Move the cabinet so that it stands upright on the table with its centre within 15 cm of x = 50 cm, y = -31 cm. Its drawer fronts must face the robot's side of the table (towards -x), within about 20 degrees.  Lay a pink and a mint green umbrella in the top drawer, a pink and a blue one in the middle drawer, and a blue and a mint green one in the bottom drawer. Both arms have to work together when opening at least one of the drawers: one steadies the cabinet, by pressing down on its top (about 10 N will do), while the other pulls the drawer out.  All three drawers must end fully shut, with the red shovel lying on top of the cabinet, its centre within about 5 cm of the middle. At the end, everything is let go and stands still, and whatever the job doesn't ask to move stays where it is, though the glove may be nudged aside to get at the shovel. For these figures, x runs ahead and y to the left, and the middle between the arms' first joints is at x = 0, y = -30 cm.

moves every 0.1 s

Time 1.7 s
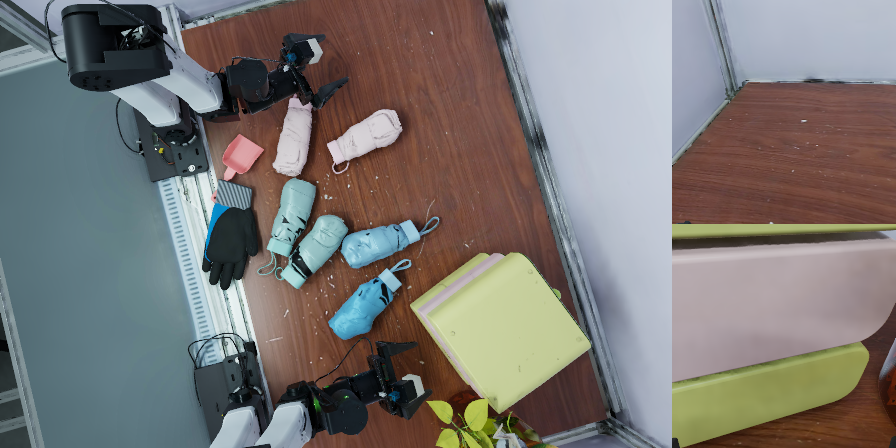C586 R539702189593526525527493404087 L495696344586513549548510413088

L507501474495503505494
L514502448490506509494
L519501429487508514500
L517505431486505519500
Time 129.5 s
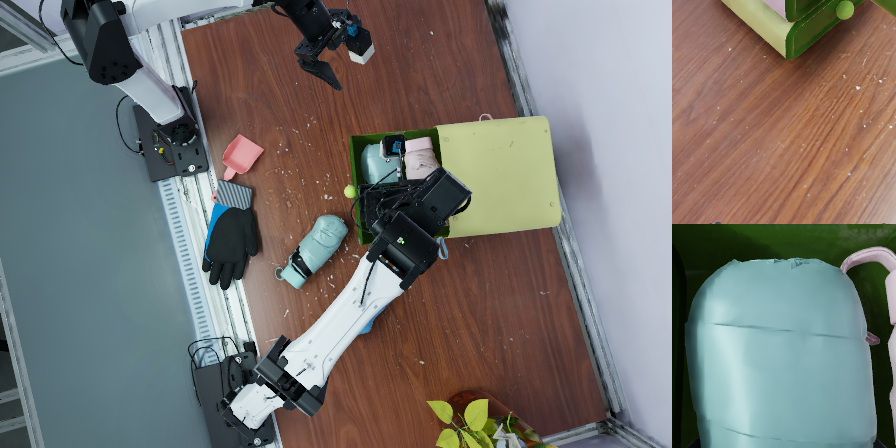C586 R517680277491586550599504512060 L502683329555571456438499421063

R497470497499500493500
R500458497500500487500
R503455495501500482500
R496458492500511486500
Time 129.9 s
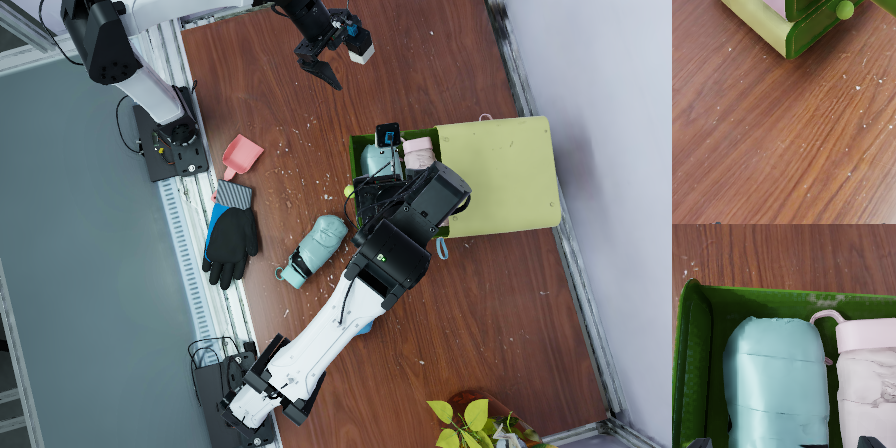C586 R516663279501582557599490512060 L502683329555571456438499421063

R488463488499521492500
R470473484497536494500
R460481484496547493500
R454501483500555494500
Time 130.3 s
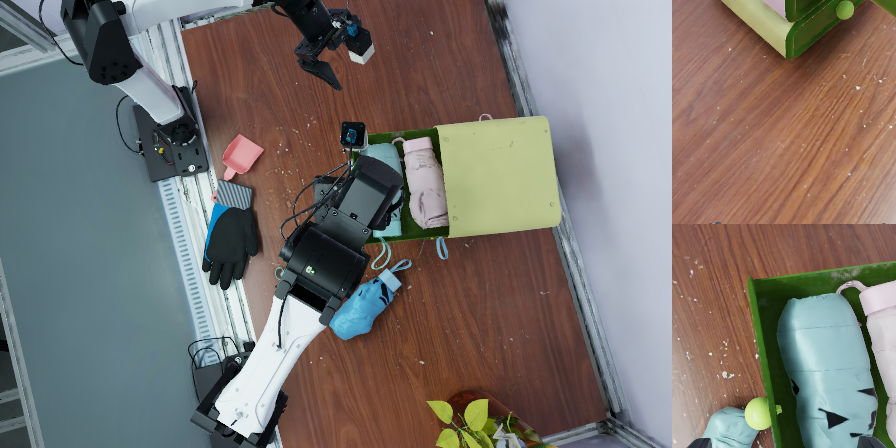C586 R500657274518585550598487487060 L502683329555571456438499422063

R461513486507559493500
R480536486515562493500
R497542492524563491500
R524537506528552492500
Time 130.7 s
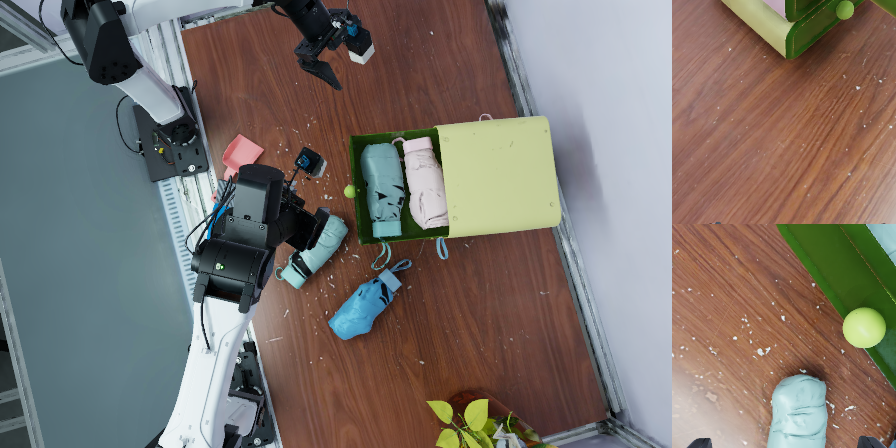C586 R483673267540584537581486444060 L502683329555571456438499422063

R543525519530540494500
R554502523526527494500
R555490520519517493500
R546487515511510493500
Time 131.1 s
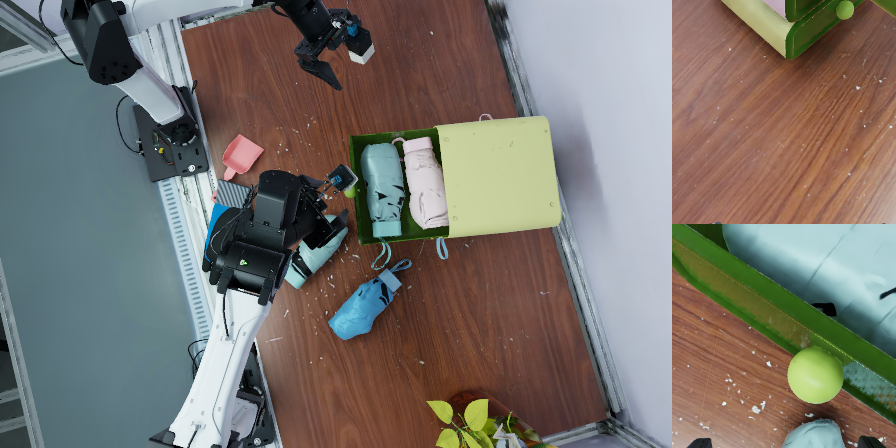C586 R495678271551575542564500423060 L502683329555571456438499421063

R536494512505506494500
R534498511501505495500
R536499511501505494500
R546497511502511492500
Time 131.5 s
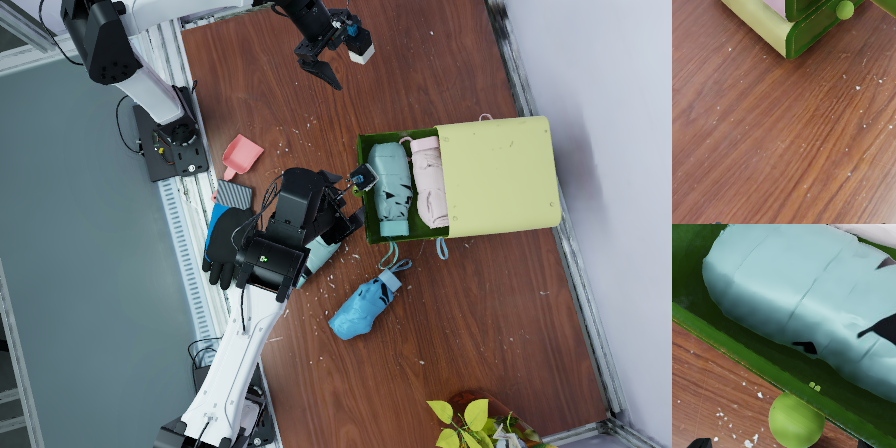C586 R503678273553573542561502420060 L502683329555571456438499422063

R554497510502516490500
R562496510503522488500
R569496508503528486500
R574495505503531484500
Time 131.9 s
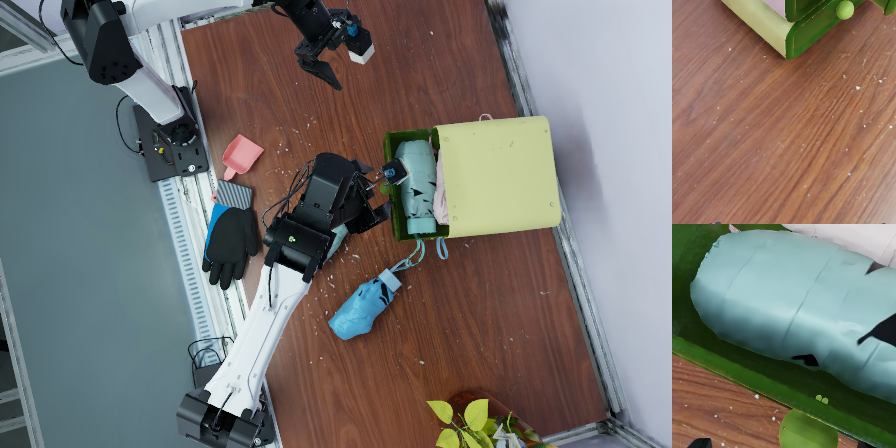C586 R515678276561570537550501414060 L502683329555571456438499422063

R575494503503533483500
R564495499502529486500
R552495495500525489500
R541496492498520492500
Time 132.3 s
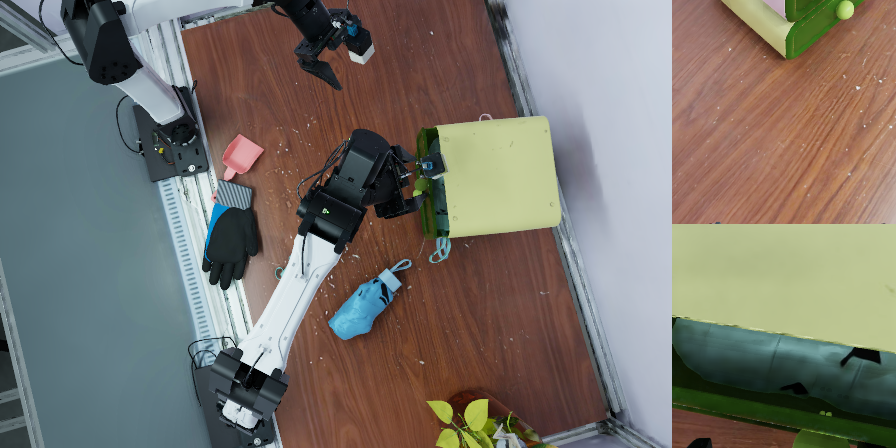C586 R533677280575562523527503404060 L502683329555571456438499422063

R537498491496518493500
R529501489495515494500
R523504487495512495500
R517504486495509495500
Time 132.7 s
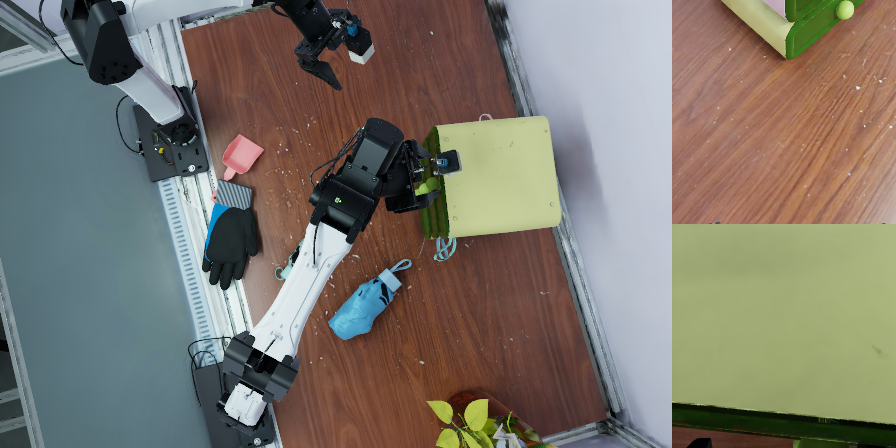C586 R538676281577561518520503402060 L502683329555571456438499422063

R515504487494508495500
R514504488495508495500
R514504488495508495500
R514504489495507495500
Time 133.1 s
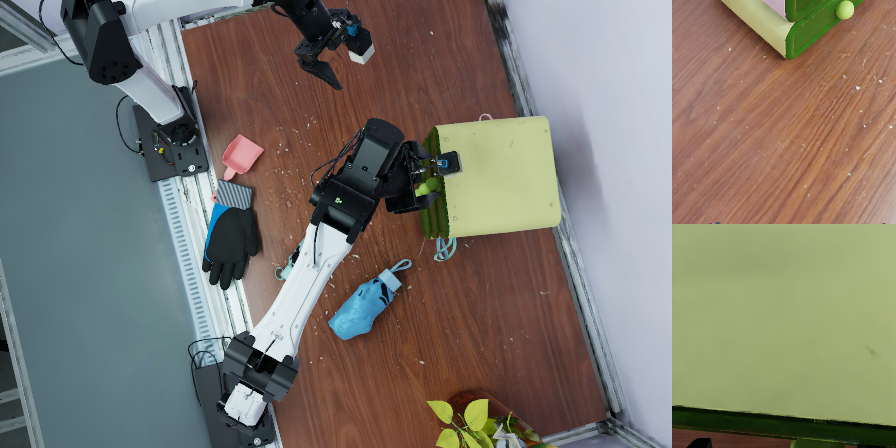C586 R538676281577561517519503402060 L502683329555571456438499422063

R514504489494507495500
R514504489494507495500
R514504489494507495500
R514504489495507495500
R514504489495507495500
R513504490495506496500
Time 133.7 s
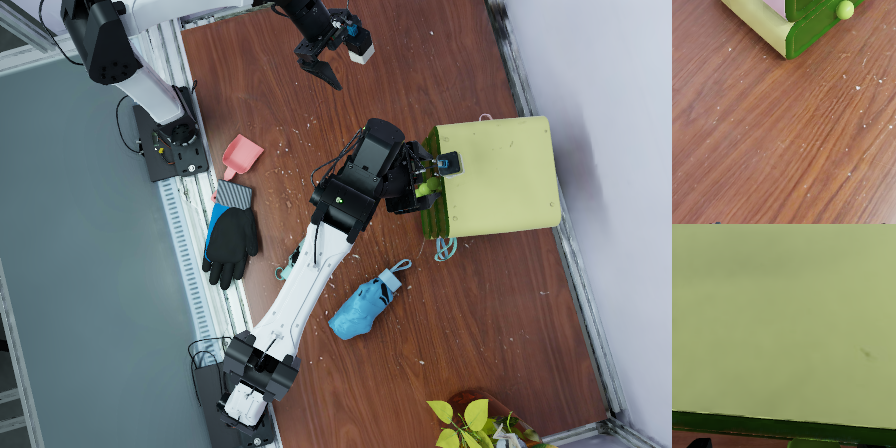C586 R539676280578561516518503402060 L502683329555571456438499422063

R512504491495506496500
R512503491495506496500
R512503491496506496500
R512503491496506496500
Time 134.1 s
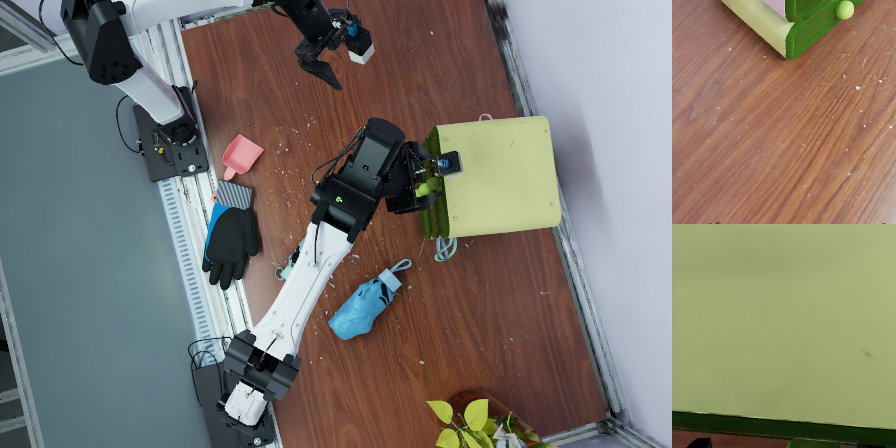C586 R539676280578561516518502402060 L502683329555571456438499422063

R512503491496506496500
R512503491496506496500
R512503491496506496500
R512503491496506496500
R512503491496506496500
R512503491496506496500
R511503491497505496500
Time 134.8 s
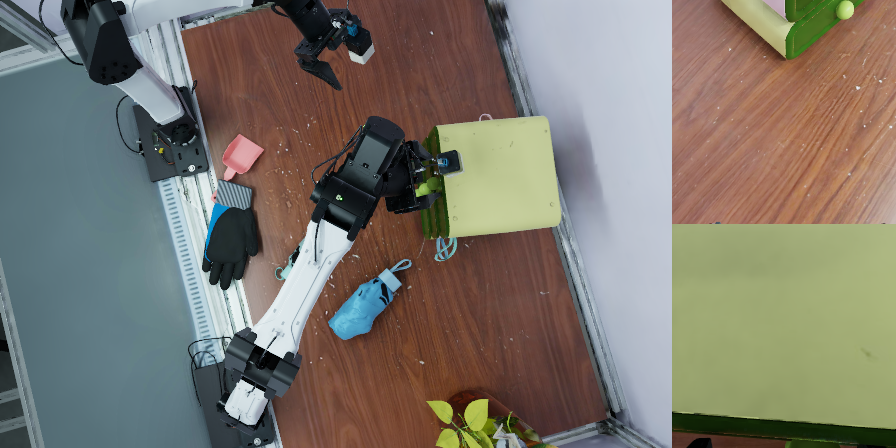C586 R539677280578561515518501402060 L502683329555571456438499422063

R511503491497505496500
R511503491497505496500
R495497489497505496500 L500501500500500500519
R478491487497505496500 L500501500500500500519
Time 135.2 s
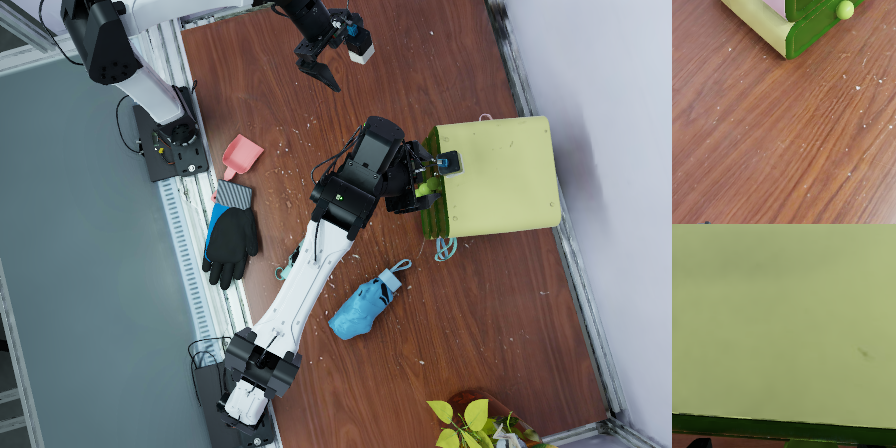C586 R539677279579560512516500401060 L502683329555571456438499422077

R460489471495492502500 L498504476503515502510
R444481459495478509500 L496508452506530505500
R447474445498469513500 L493512432508542506500
R461469444504465513500 L487515428510547507500
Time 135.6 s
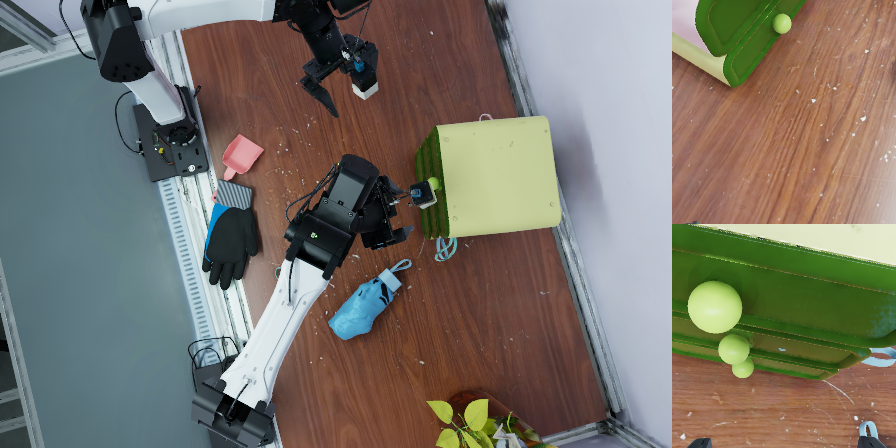C586 R525677262570570517530493405060 L503684313538574445418500443081

R473486441503464510500 L482517432511548507500
R478504440500464508500 L480517436512549506500
R475514444501462505500 L479517437511549505500
R474512448504461503500 L476517438511550505500
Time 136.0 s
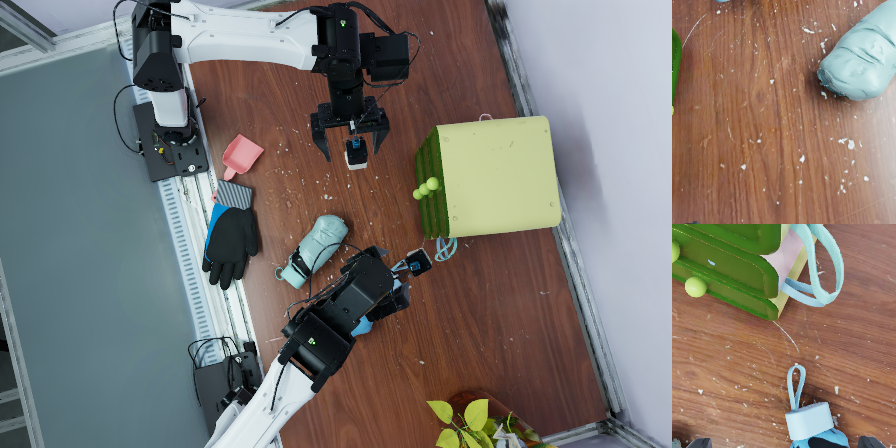C586 R521680236555577532553497416060 L502687289507580440400501491081

R475507448507462498500 L475517439510550504500
R475503449509463494500 L474517440510550503500
R478499475508470493500 L473518441510550501500
R482496499507476494500 L473518442509550499500
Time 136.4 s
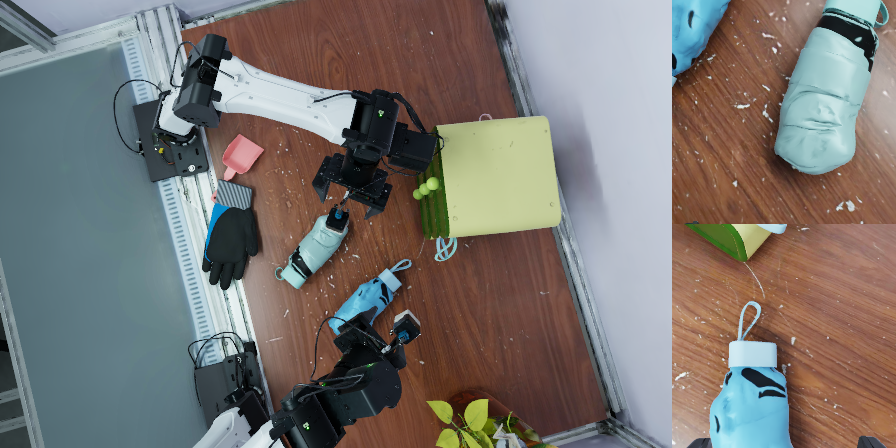C586 R518683215548575545569499428060 L499692264480584450409503542081

R486494518505481495500 L477513467508535500500
R489496516504486497500 L482509492506520502500
R490498512503490498500 L486504513506508504500
R491499510503492498500 L493502518505503503500
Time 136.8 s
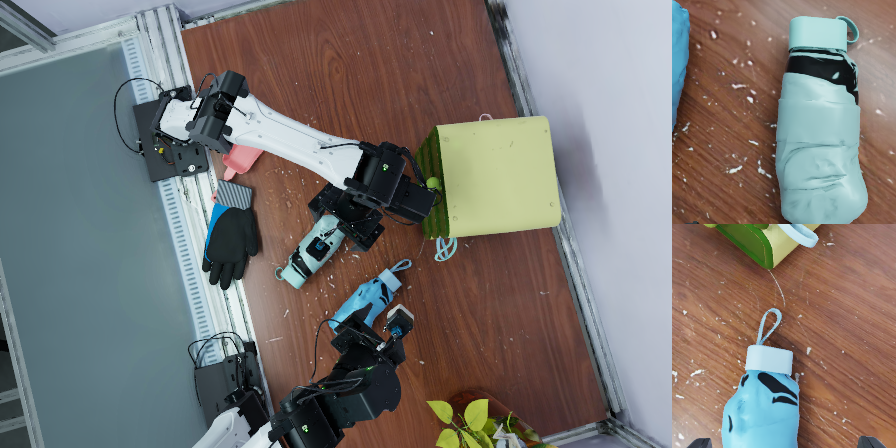C586 R517682217545574550575499434060 L495694255471586458422504562082

R492499509503494499500 L494502514505502503500
R492499509503494499500 L494502511504502503500
R492499509503494499500 L494502510504502503500
R492499509503494499500 L494502510504501504500
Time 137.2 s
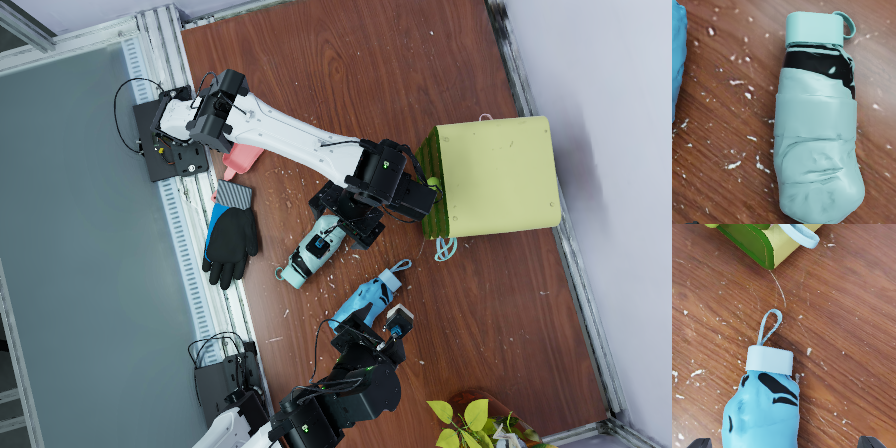C586 R517682217545573551575499434060 L495694256471586458422504563082

R492499509503494499500 L493503510504501504500
R492499509503494499500 L493504510504501504500
R492499509503494499500 L493505510504501504500
R493498507503495499500 L493505510504501504500
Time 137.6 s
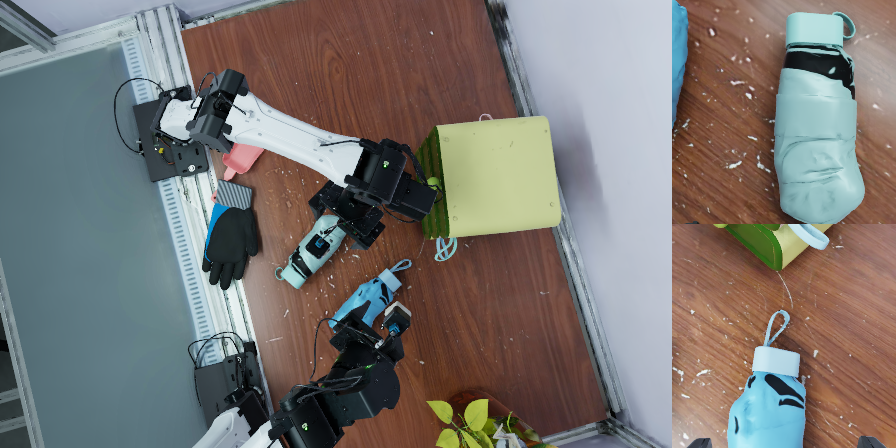C586 R516682218544573553577500436060 L495693256471586458422504563082

R495497505502497499500 L493505510504501504500
R497496502 L493505510504501504500
R498497501 L493505510504501504500
R498497501 L494505509504501504500
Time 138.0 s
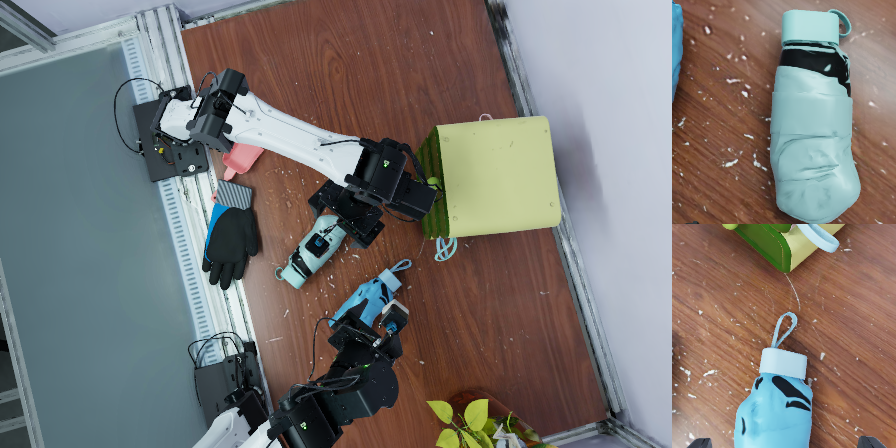C586 R515682219543572554578500438060 L495694256470586459423503563082

R499497501 L495504507503500504500
R499498500 L494504505502500504500
R499498500 L494502503502500503500
R499498500 L494502503502500503500
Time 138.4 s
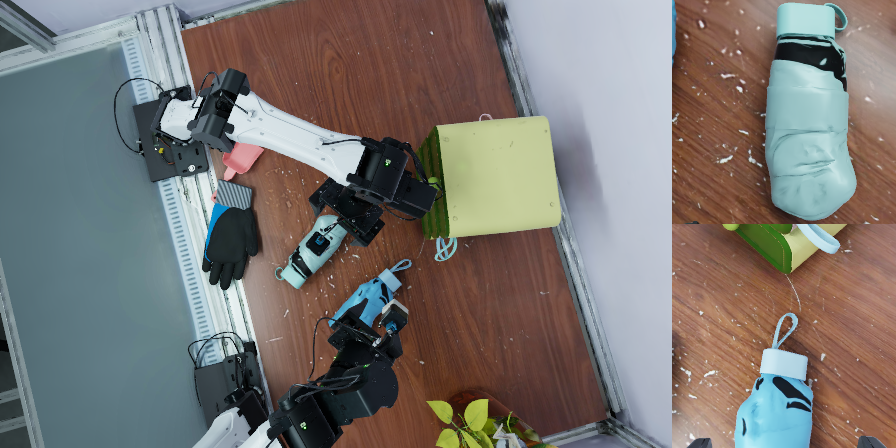C586 R515682219543572554578500438060 L495694257470587460423502563082

R499498500 L494501503502500503500
R499498500 L494501503501500503500
R499498500 L494501502501500503500
R499498500 L494501502501500503500
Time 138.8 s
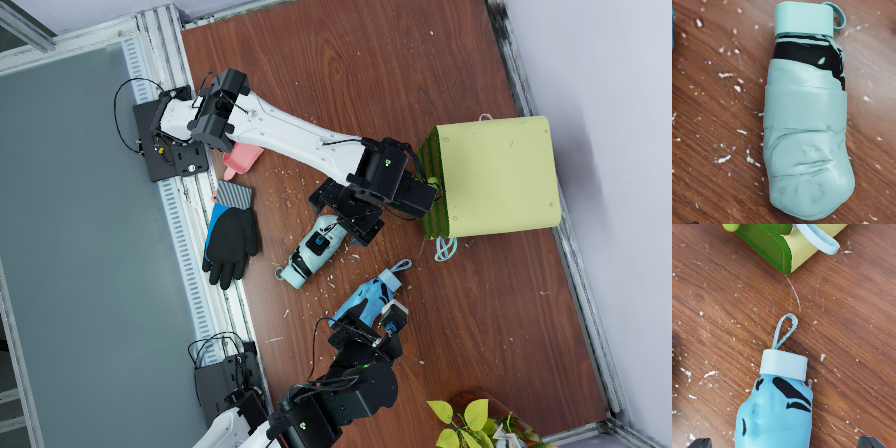C586 R515682219543572554578500438060 L495695257470587461423502563082

L495500502
L495500502
L495500502
L495500502
L486520496
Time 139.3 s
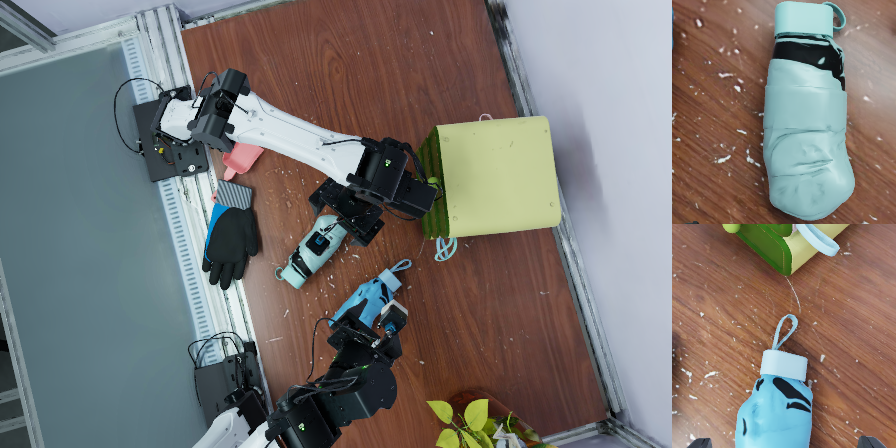C586 R515681219543572554578500438060 L494695258469587461423500563082

L477539489501499503500
L476550483
L487543473497498492500
L500531469495497487500
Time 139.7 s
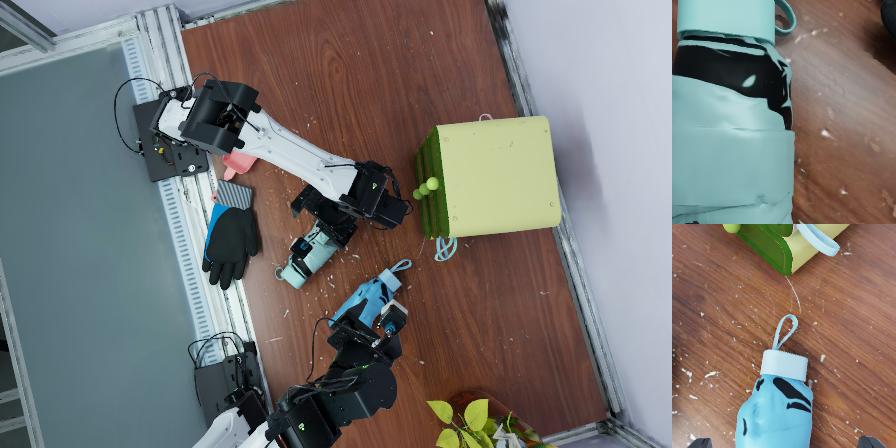C586 R515681219543572555578500438060 L482713257458584466424488564082

L506525470494496486500
L505530471495497490500
L500538473497498494500
L497533482500498497500
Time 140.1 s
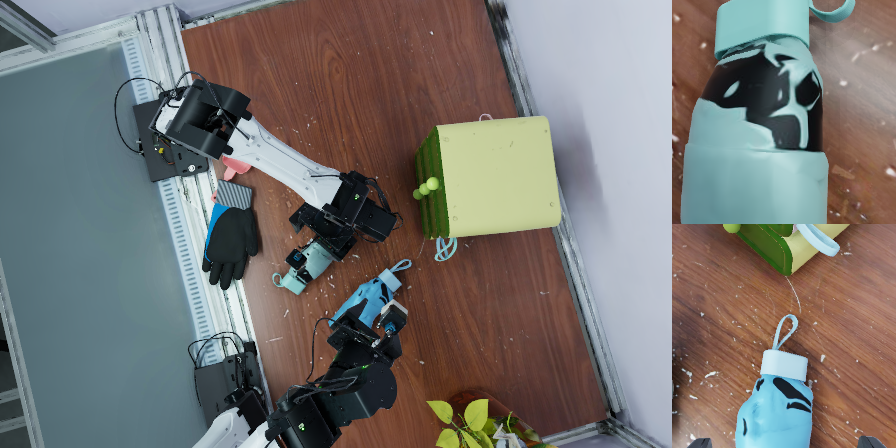C586 R515681219543572555578500438060 L483719249468586459423501563082

L495526492503498500500
L499515497502497500500
L507504495500498497500
L506501494499498497500
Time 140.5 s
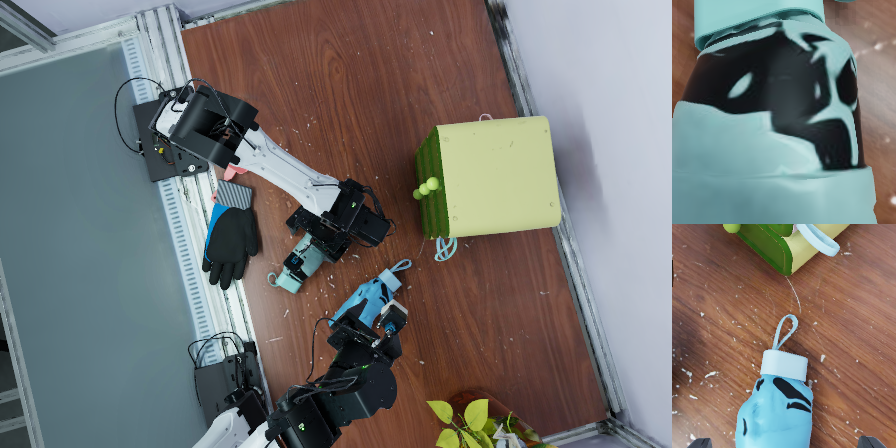C586 R515681219543572555578500438060 L480724249466586462422497563082

L505501495499498497500
L505501495499498497500
L505501495
L505500495
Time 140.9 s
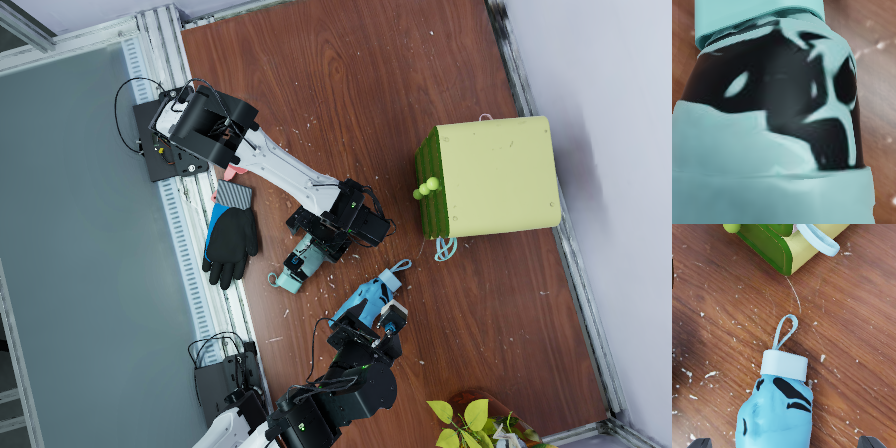C586 R515681219543572555578500438060 L481724249466586462422497563082

L505500495
L505500495
L505500495
L505500495
L505500495
L504500495
L503499496
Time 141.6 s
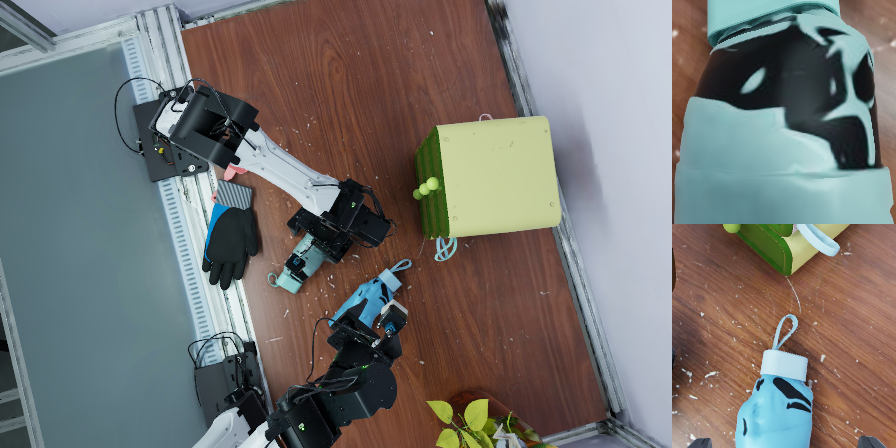C586 R515681219543572555578500438060 L482725249468586461421499562082

L501499497
L501498498
L500498498
L500498498
L500498498
L500498498
L500498498
L500498498
L500498498
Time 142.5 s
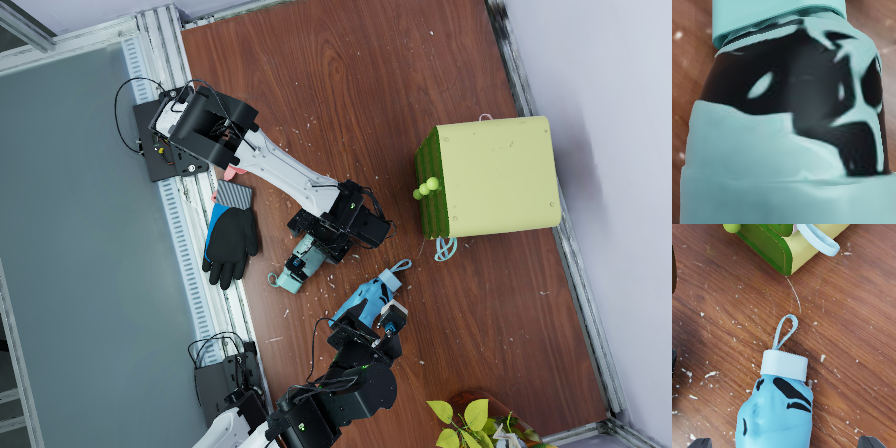C586 R515681219543572555578500438060 L482725248468586461421499561082

hold
hold
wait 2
R500500500500500500493 L501498500500500500460
R500500500500500500493 L501498500500500500460
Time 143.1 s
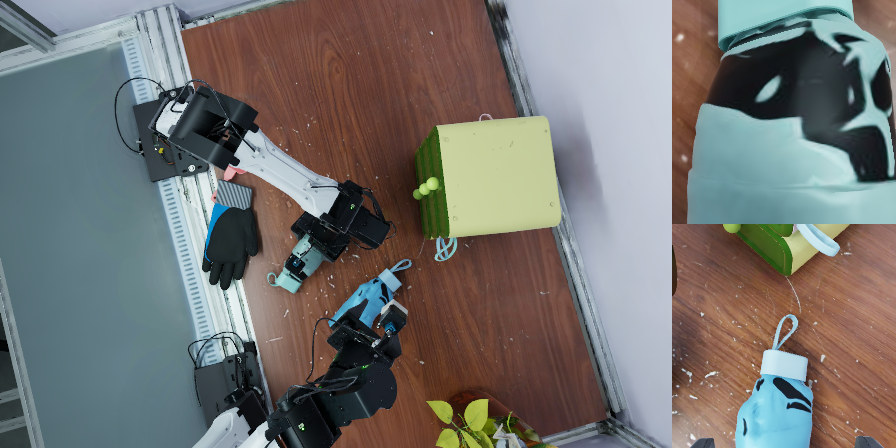C586 R515681219543572555578500438058 L482725248469586461421499562063

L500498500500500500460
L500499500500500500460
L500499500500500500460
L500498500500500500460
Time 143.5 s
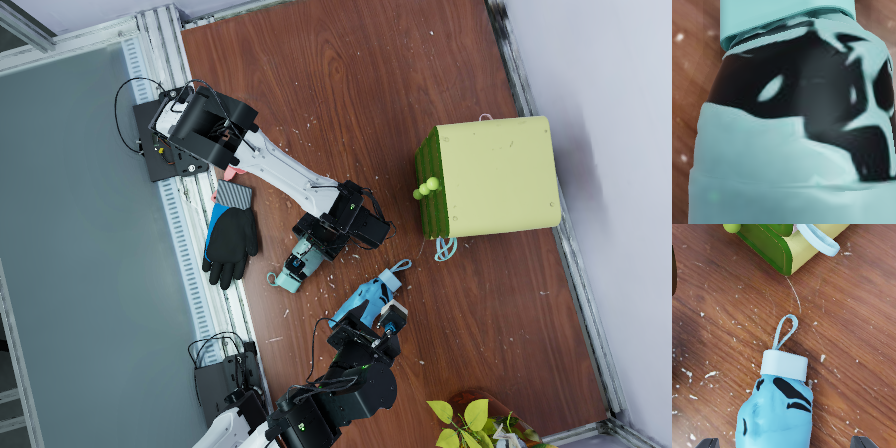C586 R515681219543572555578500438054 L482725248469587461421499561055

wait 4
L504487504
L507476508
L512456515
L516440519
L519439538498496500490
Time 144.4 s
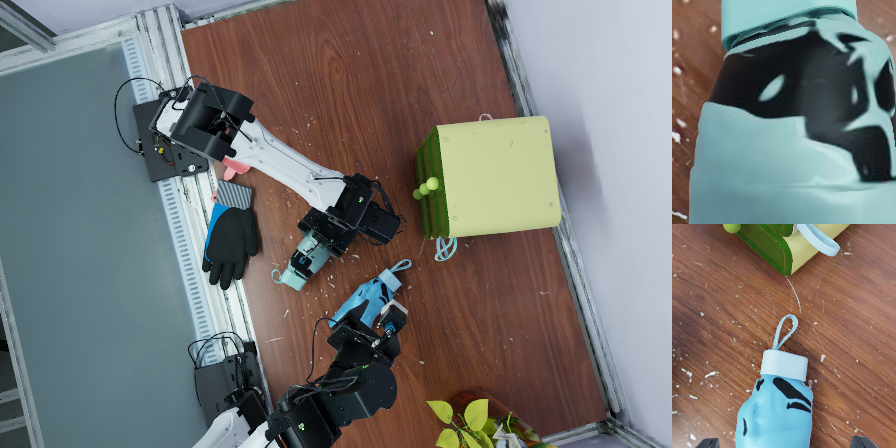C586 R515681219543572555578500438054 L487715251470587461420499560054

L517444555498492501490
R505512522500506498500 L513457572499486501490
R510524545499512495500 L513466580500483500490
R517534561500520492500 L514472581499481497490
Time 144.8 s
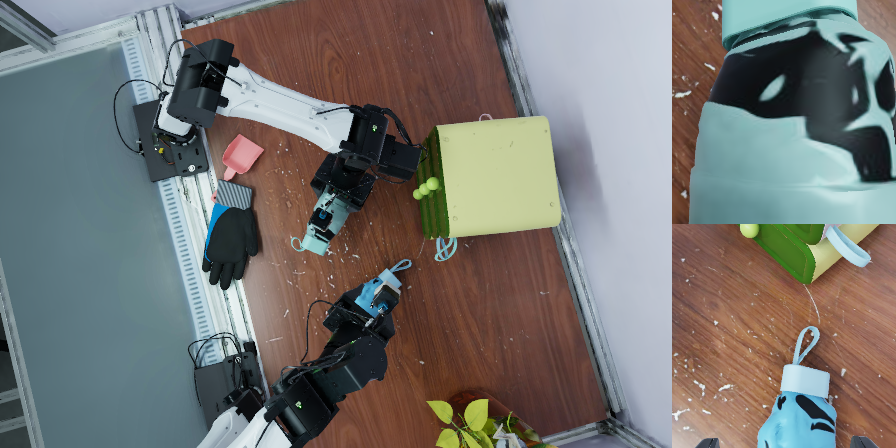C586 R513684226543571555579498439054 L494704270478587457412500547054

R528536562502529489500 L513476580498480496490
R535529559507535483500 L513479578497479495490
R538522559511538479500 L515480577495479495490
R538517560516540475500 L515480576494479493490
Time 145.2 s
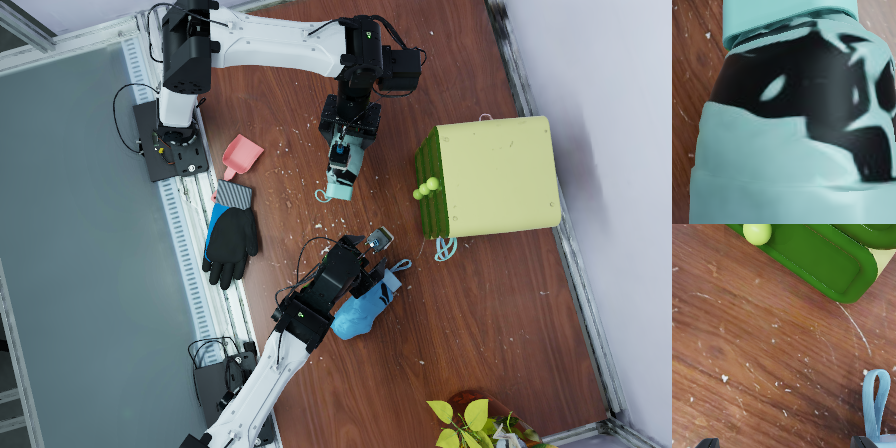C586 R514705250559569541565489425054 L501699302496588453402505518054

R538512563521541471500 L517479576492479490490
R537507565526541468500 L521476574492479487490
R534506564530540467500 L524474573491479484490
R528495538525531475500 L519480544492487487490
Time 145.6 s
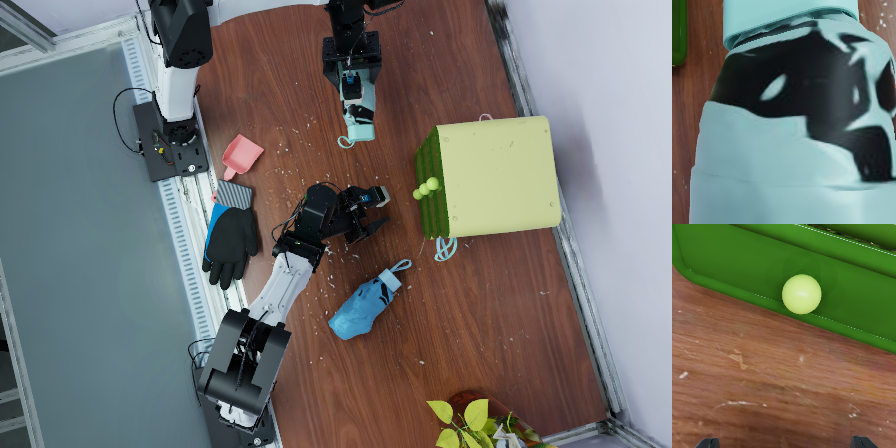C586 R520717273584546529538488408054 L505693329518586453402515491054

R522484513519523483500 L514489517493495491490
R517476495513516489500 L510497496493501495490
R515479494510512492500 L509498490493503496490
R512485495506509495500 L508498493494502496490
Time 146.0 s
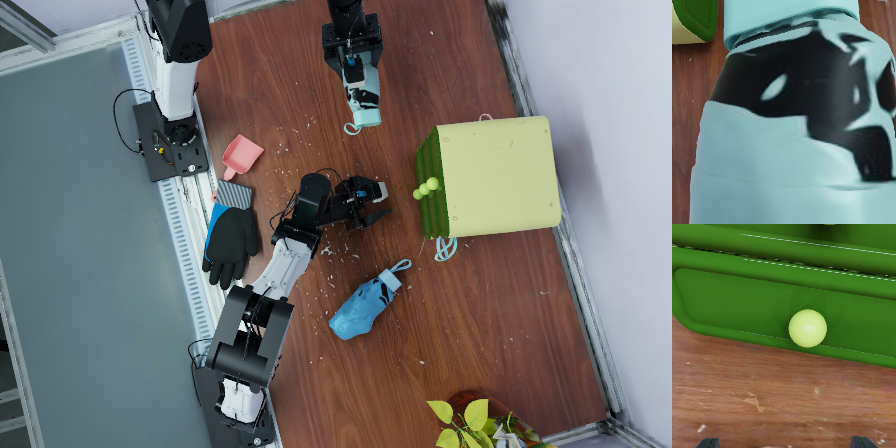C586 R522715276590535524528495404054 L506692333522585452402518487054

R510490495504507496500 L508498495495502497490
R509491496503507497500 L508498495495502497490
R509492496503506497500 L508498495495502497490
R509492496503506497500 L507498495495502497490
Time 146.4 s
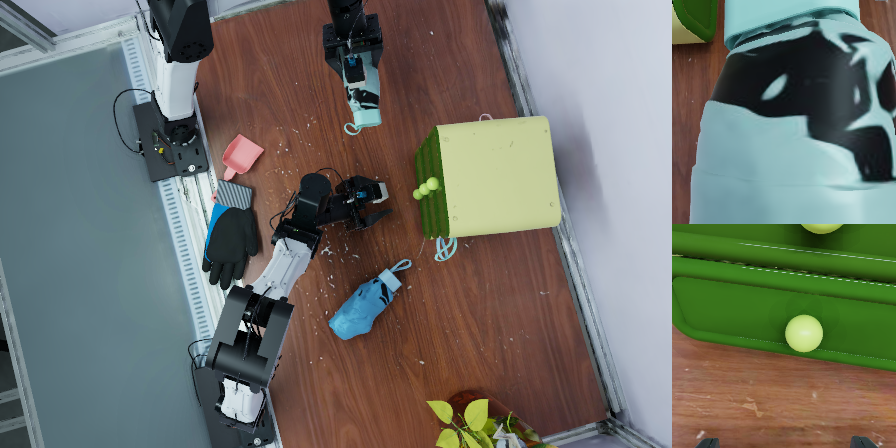C586 R522714276591534524527496404054 L507692333522585452402518487054

R509493496502506497500 L507497495495502496490
R509493496502506497500 L507497495495502496490
R508493496502506498500 L507497495495501496490
R508493496502506498500 L507497495495501497490
R509493496502506498500 L507497495495501497490
R508493496502506498500 L507497495495501497490
R508493496502506497500 L507497495495501496490
